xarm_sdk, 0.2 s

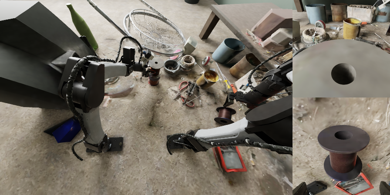R 151 -488 131, -26 -4 -96, -50 -85 17, 93. L 437 -78 138, 5 -98 -21, -100 -5 1, 64. Camera 46 -2 551, 41 -2 -91, -3 -100 1
right.set_servo_cartesian([150.8, -487.6, 130.8, 170.0, 11.9, -32.7])
right.set_gripper_position(845)
left.set_servo_cartesian([436.6, -78.3, 137.7, 177.2, -77.8, -84.5])
left.set_gripper_position(580)

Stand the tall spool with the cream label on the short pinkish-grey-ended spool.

right.set_servo_cartesian([150.8, -487.7, 130.8, 170.0, 12.0, -32.7])
right.set_gripper_position(847)
left.set_servo_cartesian([434.7, -77.3, 114.6, 173.5, -77.1, -80.4])
left.set_gripper_position(206)
